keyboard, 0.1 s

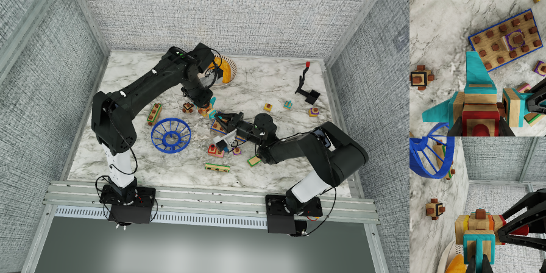R 51 711 448, -83 11 55, -9 -99 6, 5. L -3 682 493, 28 95 13, 66 -9 -75, 31. Camera 865, 0 89 46, 100 0 0

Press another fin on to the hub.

R> x5 L> x31
